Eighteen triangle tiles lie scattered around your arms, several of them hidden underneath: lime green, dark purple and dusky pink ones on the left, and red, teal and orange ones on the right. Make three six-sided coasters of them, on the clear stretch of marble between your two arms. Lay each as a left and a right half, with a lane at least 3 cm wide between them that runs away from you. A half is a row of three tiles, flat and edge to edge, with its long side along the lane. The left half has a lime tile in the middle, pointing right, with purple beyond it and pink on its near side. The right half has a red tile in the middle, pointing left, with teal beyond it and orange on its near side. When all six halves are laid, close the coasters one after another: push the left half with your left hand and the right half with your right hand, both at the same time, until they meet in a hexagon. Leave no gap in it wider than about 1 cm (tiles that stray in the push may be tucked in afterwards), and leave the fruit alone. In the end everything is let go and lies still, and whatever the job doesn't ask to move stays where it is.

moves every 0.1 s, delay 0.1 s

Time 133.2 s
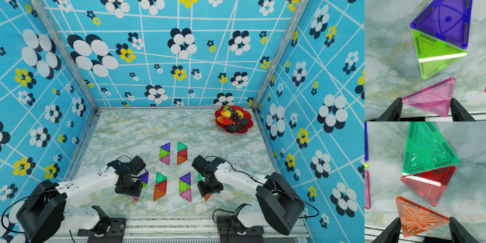C551 R531723311503600495596498527062 L439723312499600497599501487062

R490507493504517502490 L517506499503490500490
R491506496504514503490 L515506500503492500490
R492503499504510503490 L510503502503494499490
R493503502504508503490 L505504502502495500490
R493504504504506503490 L502505502502496500490
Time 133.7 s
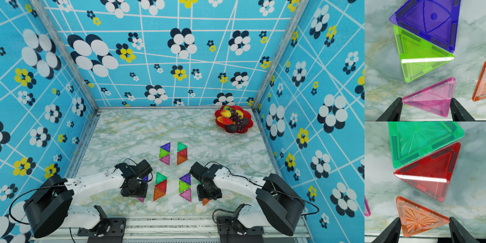C551 R530727307503600496599497511062 L444726312500600499600500496062

R494506504503506503490 L501507501501496500490
R494507504503505502490 L501508501501497500490
R494508504503505502490 L502508502501497500490
R494504504503503502490 L502505502
R495501504503502502490 L502502502
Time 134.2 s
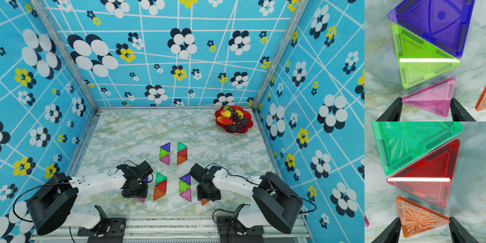C551 R530730307503600496600498503062 L444729311499600498600501500062

R495500504503500502490 L501500502
R495500504503500502490
R495500504503499502490
R495500504503499502490
R496500504503499502490
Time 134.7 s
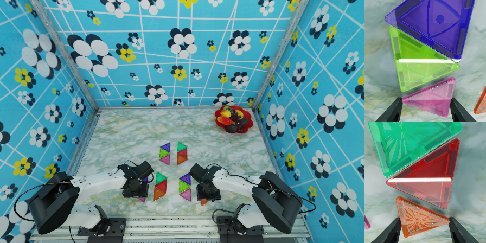C551 R529730308502600497600498501062 L445729312500600499600500500062

R497499503
R499499502
R499499502
hold
hold
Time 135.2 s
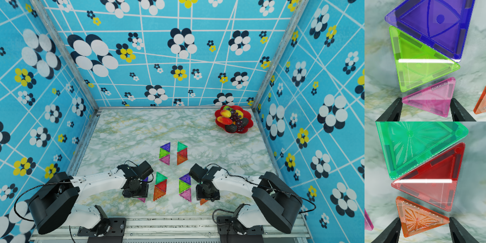C551 R528730308500600498600500502062 L445729312500600499600500500061

hold
R501498500
R501498499
R501499499
hold
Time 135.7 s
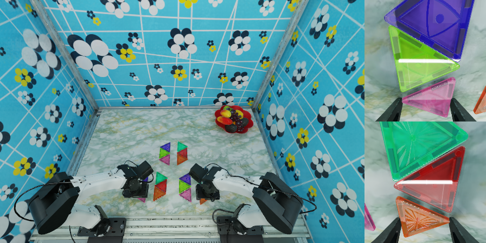C551 R528730309500600499600500502062 L445729312500600499600500500061

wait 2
R501500502499500499506 L500499502501501500506
R501500505 L499499505
R501500507 L499499507
R500500509 L500499510
R499499509 L500499509
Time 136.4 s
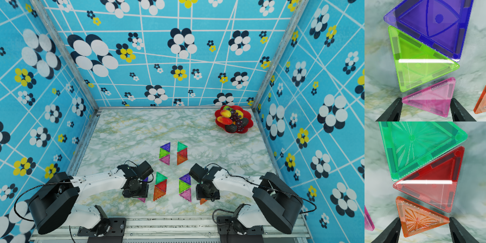C551 R529730309501600499600499502062 L444729312500600499600500500062

R497498508 L501499508
R497498507 L502499508
R497499506 L502499507
R497499506 L502499507
R497498506 L502499507
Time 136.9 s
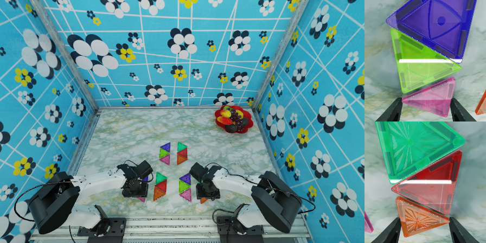C551 R529730310501600498600499503062 L444730312500600498600500499062

R497499505 L503498507
R498499503 L503498506
L502499504
hold
hold
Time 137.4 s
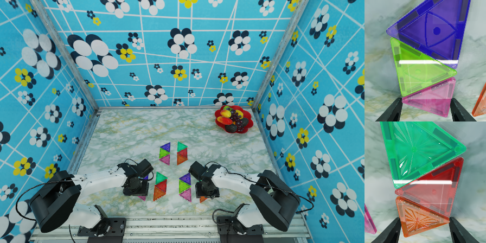C551 R528730311501600499600499503062 L445729314500600500600500499062

hold
hold
R500499500500500501514 L500500499499501501514
R500499500500500501509 L500499499499501501509
R500498500500500501505 L500498500500500500505
R499498500 L499498499
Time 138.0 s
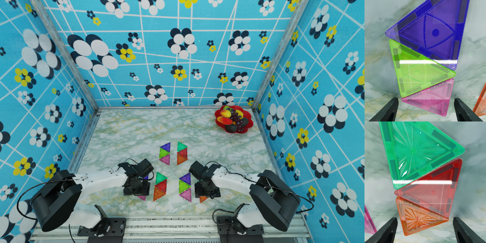C551 R528730311501600499600500502071 L445729314500600500600500499071

R499489500 L499490498
R499480500 L499482498
R499471500503497503500 L499478499502504498500
R501466498505493504500 L499479498505507496500
R501465496508488506500 L497482496508512495500
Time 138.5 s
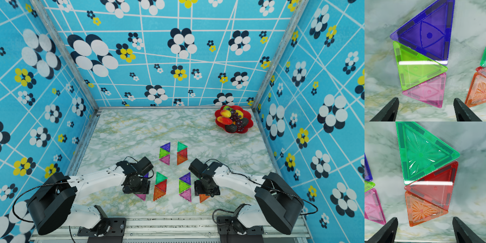C551 R527722312497600502600503504071 L446724315503600503600497496071

R499466496510484506500 L496485496510516494500
R490472497512482507500 L495488494511518493500
R480477498513480508500 L495490494511520493500
R472486499513480508500 L497490496512521492500
R466491503515481510500 L499489498513521492500
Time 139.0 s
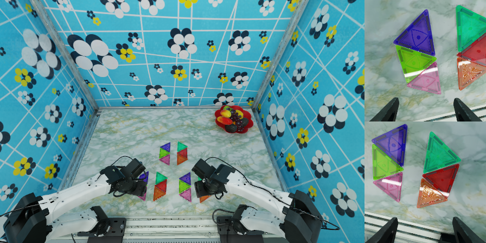C551 R524712311487598513596509526071 L445716315515597517596490475071

R462494506516481512500 L499489498513521491500
R460496507517481513500 L501489498513522490500
R461498506517481513500 L500490498513523489500
R460498506517481514500 L499492498513524489500
R458497506518481515500 L498494498514525488500
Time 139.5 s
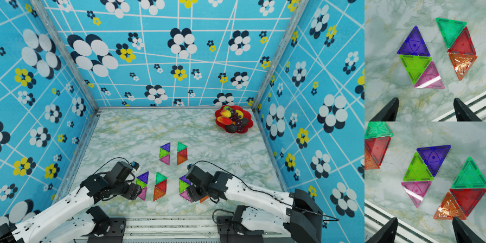C551 R511712311471593523585514551071 L441711315529591529588486454071

R456496506518481515500 L498496497514526488500
R455495506518480515500 L499498495515527487500
R454494507518480515500 L500501494515529487500
R454494506518480516500 L503503492515531487500
R453493504518480517500 L506504492516532486500
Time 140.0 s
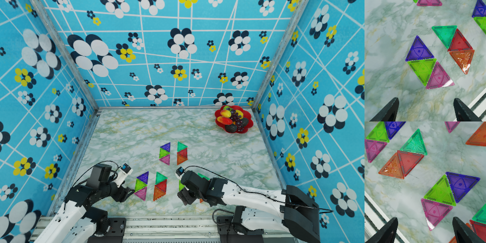C551 R498713312454583530569512572071 L434711317545582536576487436071

R453493503518479517500 L510505491518534485500
R452493501517478518500 L513507492519533484500
R453497500517478519500 L516507492520533484500
R456500499517477520500 L517505495523532483500
R465502498516479519500 L516503499524528484500
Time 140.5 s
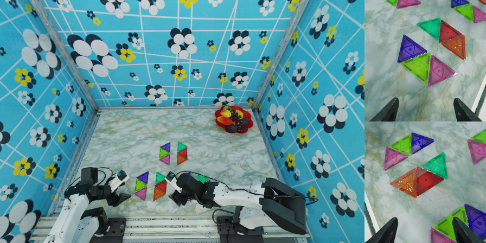C551 R486719314439573530549505587071 L432718314564571528552487416071

R473500498515481519500 L515502501524523485500
R477498501512486518500 L514506504521517489500
R480498504509491516500 L513509506517510491500
R483493504506494514500 L511506506513506493500
R485492503505496512500 L510505507510503493500
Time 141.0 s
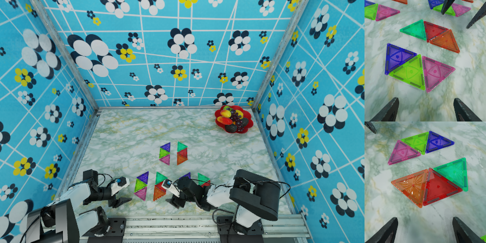C551 R481727314429566526535501594071 L434724314574563524535495407071

R487493503504497511500 L510504507508502493500
R490497502503497509500 L511504505506502493500
R492498502502498508500 L511503505504501493500
R492496502502498508500 L511501504503501493500
R492496501502498508500 L511501504503500492500
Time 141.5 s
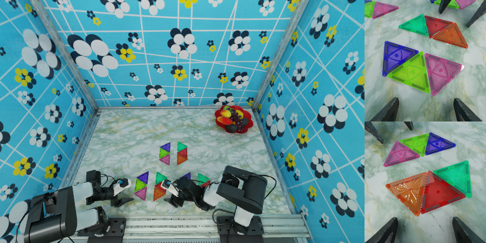C551 R479729315427562527534500594071 L435729316574562525533499406071

R494496500502498507500 L510499502503500492500
R496499499501498505500 L509501499501500493500
R498502498500498504500 L508503497500500494500
R499502498500498503500 L508503495499500495500
R500502497 L507503494499500497500
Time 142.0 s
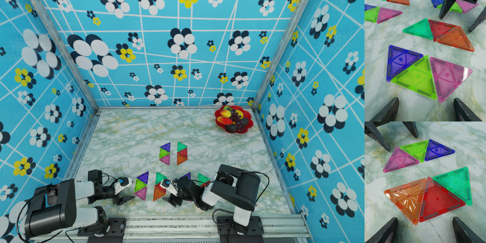C551 R477729316424558527533500594071 L436729319577557528533500406071

R501502496 L506503492
R502503496 L505504492
R502503496 L504504491
R502502496 L504503491
R502502496 L504503491
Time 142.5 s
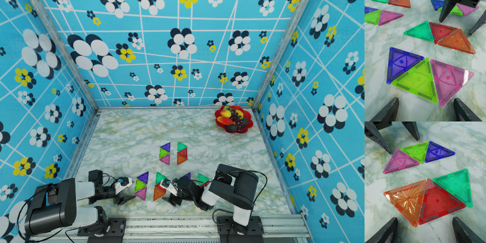C551 R477729317423558527533500594071 L437729319578556529534500406071

R503503496 L503503493
R503503496 L502503493
R502502497 L501503494
R502502498 L500503495
R501502498 L500503495
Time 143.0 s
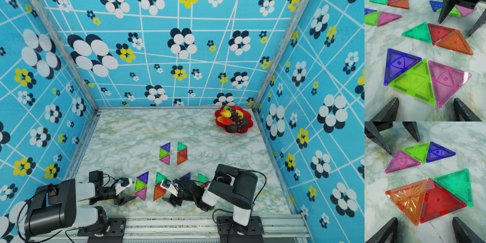C551 R477729316422557527532500595071 L437729319578556528534500406071

R501502498 L500503495
R501502498 L500503496
R501502498 L500503496
R501502498 L500503496
R501502498 L500503496
R501502499 L500503496
R502502499 L500503496
R502502499 L500503496
R501500498 L500500496
R501498498 L500498496
R497498501 L504498497
R494498504 L509498498
R489498505 L512498501
R486498505 L511498505
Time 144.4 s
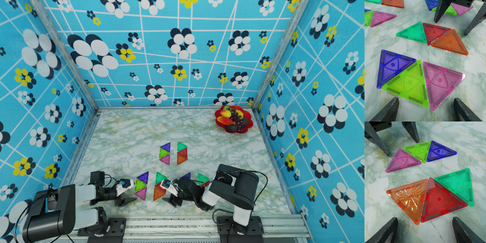C551 R477729316423558526532500595071 L440729316578557525531500405071

R486498505 L509498507498497498500
R486498506 L507498508498497498500
R487498505 L506498507498496499500
R487498505 L505498507498496499500
R489498506 L503498507498496499500
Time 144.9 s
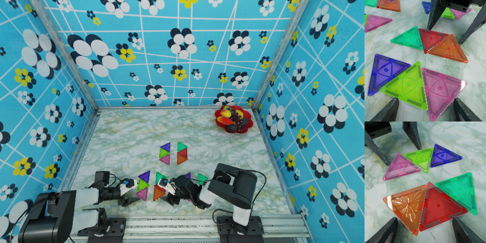C551 R474729317423559525532501595071 L444729317578557525530500405071

R491499507 L502498508498497499500
R493498511 L500498512499497499500
R494498516 L500497516
R494498521 L500497522
R495498526 L499496525
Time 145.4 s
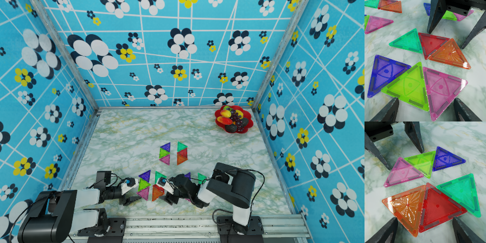C551 R472729319422558524531502595071 L444729319579556525531500405071

R496498522502502501500 L498497522
R497498521502502500500 L497497522500497501500
R497498520503502500500 L497499521499497501500
R497499521503502500500 L497498522500497501500
R497498521503503500500 L497498521500497501500
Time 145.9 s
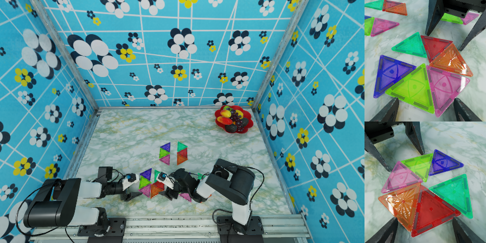C551 R472729324422558523530503595071 L445729324580555524531498405071

R497498520503503500500 L497499519500497502500
R498498520503503500500 L497499519500497502500
R498498520503503500500 L497499518500497502500
R497498519504503500500 L497498518500497501500
R497498519504503500500 L497498518
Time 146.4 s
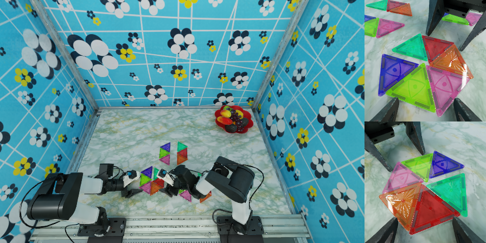C551 R472729327422559522530504595071 L445729327579556524531498405071

R497498517504503500500 L497499515
R498498515504503501500 L497499513
R498499514504503500500 L497499511
R498498513504503501500 L497499511
R498498513503503501500 L497499510
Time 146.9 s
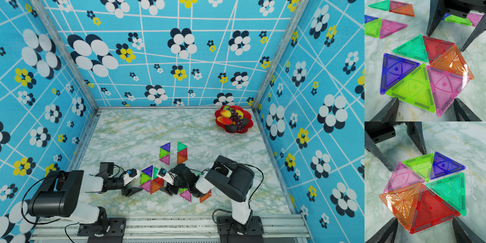C551 R472729328422559522529503596071 L445729328579556525531498405071

R498498513503504501500 L497499510
R498498512503504500500 L497499510
R498498509503503500500 L497499509
R499498507502502500500 L498499506
R499498505 L499499504
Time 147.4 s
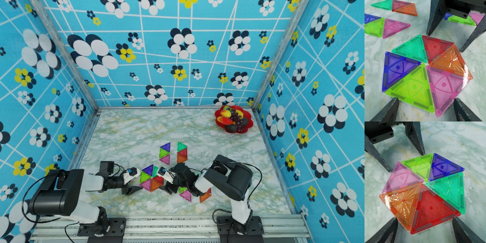C551 R471729330422558524531502595071 L444729330579556525532498405071

R500498503 L499499503
R499498501 L499499502
R499498501
R499498500
R499498500
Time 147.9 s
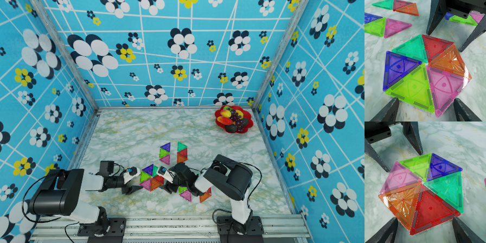C551 R471729331423558525532501595071 L444729331578557526533498406071

R499498500
R499498500
R499498500
R499498500
R499498500
R499498500
R501497499 L499498499
R502497497 L498497498
R503488496 L497488497
R504479496 L497479496
R505467495 L499468495502502499500
R504457494 L500461494502504497500
R509450492 L509459489501504497500
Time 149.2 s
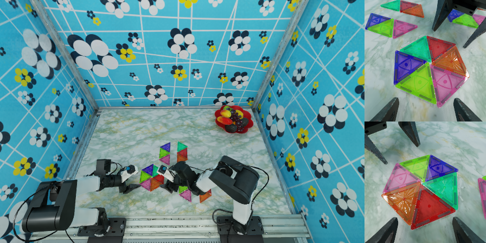C551 R473723331424559526533501594071 L441721331575559530536500407071

R514448490 L516459484499505496500
R525460488 L527470481498504496500
R534475485 L535481482497504496500
R536492482498497500500 L534490486496502496500
R539503477497496499500 L532496489497500496500
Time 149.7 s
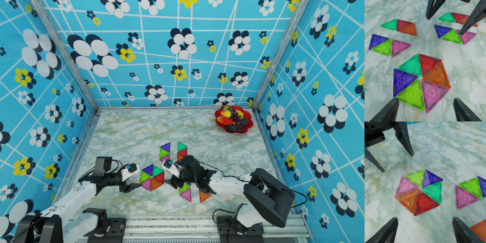C551 R483708330424557530537500593071 L450711326576559525532500405071

R538503476498495500500 L532496493500498496500
R535499478500495502500 L532494495502499495500
R534498478501494503500 L534492498504498495500
R535499477500493502500 L535490499505498495500
R533501477500493502500 L535490499505498495500
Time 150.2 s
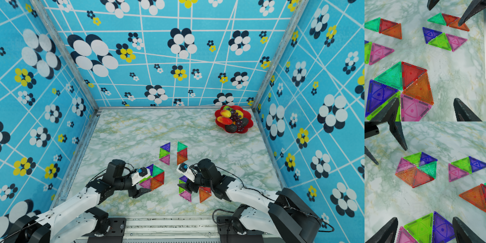C551 R500709325425559531539500592071 L461713321575562523532497405071

R533502475499493502500 L535490499505498494500
R534504472499492501500 L535490499505498494500
R533506472498492501500 L535489498505499493500
R533506471498491501500 L536487498505499493500
R533509468496490501500 L539484498506499492500
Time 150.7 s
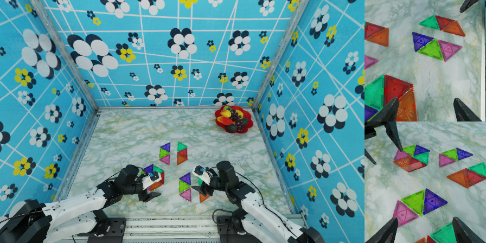C551 R517708322426557535542498591071 L472715317573564523533496406071

R530509467496489502500 L539481499506499491500
R529510464496488503500 L544477499507499490500
R527507463497486504500 L549475500507499489500
R518502467499486505500 L545476499507500489500
R509501471502485507500 L542482500506500488500
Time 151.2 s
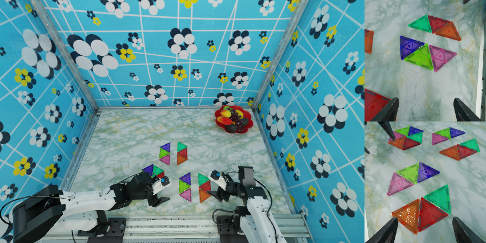C551 R535714317430563534545503589071 L483718313571566523533498406071

R504504475506485507500 L539488499506500488500
R499509481506488507500 L533495499505501489500
R494511488507490506500 L528495501505501488500
R488513492507492506500 L524494506505501487500
R488516497506495506500 L522497505505503487500
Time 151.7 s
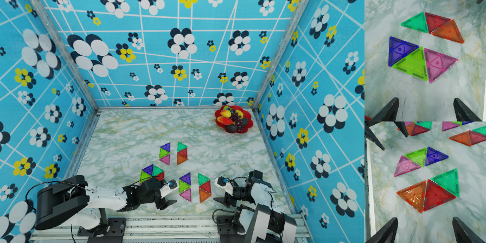C551 R539720312426561527536503593071 L489724313570566527536500407071

R489510499505497506500 L518494502505504488500
R489508502504498506500 L516494502504504488500
R489506502503499506500 L516491501504504488500
R489506501502499507500 L516493501504504489500
R489505500501500507500 L514493501504505490500
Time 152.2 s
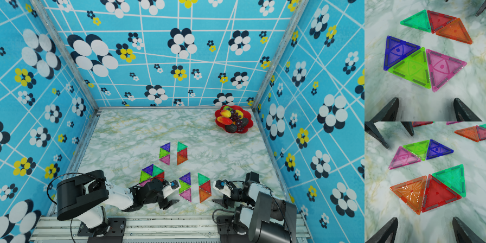C551 R538727313426561527533499594071 L491729314572564528536500407071

R489503500501500507500 L512494500503505492500
R489502500500500507500 L510497499502505493500
R489500498499500508500 L508497497501505494500
R489500497499500508500 L507500496501505495500
R490503495500499506500 L506503494500506497500
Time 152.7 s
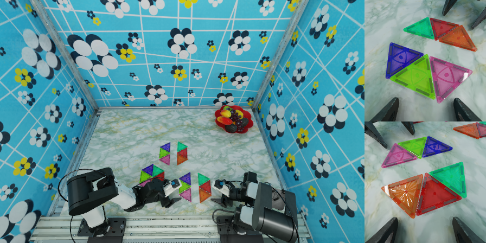C551 R537729315425560528534499594071 L493729317575559530537500407071

R491503493499499505500 L505503493500506497500
R492503492499499504500 L503503492499506498500
R494503491 L502503492499506499500
R494503491 L501503491499506500500
R494503491498498501500 L501504491499506500500
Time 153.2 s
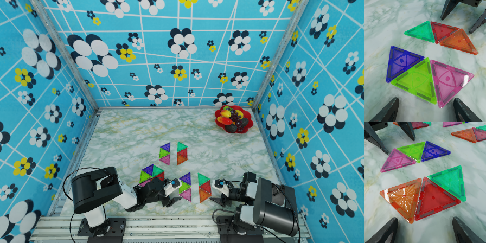C551 R536729316423556529535500594071 L494729317576557531537500407071

R494503490498498501500 L501504491499505500500
R495503491497498500500 L501503491499505500500
R497503492 L500503491499504500500
R498503493 L499503493499504501500
R499503493 L499503494499503501500
